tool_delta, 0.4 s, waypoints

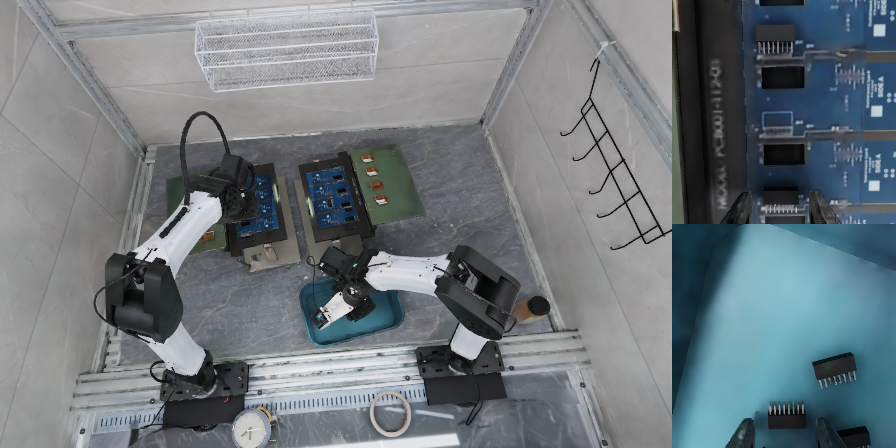R 13 951 252, -19 97 -15, -58 2 82, 32. L -258 839 480, -9 93 35, 98 1 21, 33. Camera 973, -1 88 47, 100 1 0

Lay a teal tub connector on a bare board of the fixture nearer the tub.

R501501503500500498501 L506499480497505499499
